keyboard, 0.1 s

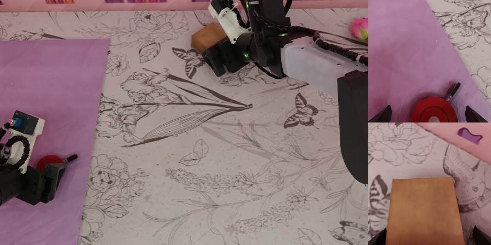R 55 683 613, -46 65 60, 79 -1 62, 90. L -281 669 341, 29 65 70, 92 2 -40, 77. Camera 703, -4 85 53, 100 4 0

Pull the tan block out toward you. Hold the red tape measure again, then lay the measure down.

R> r1 L> f1
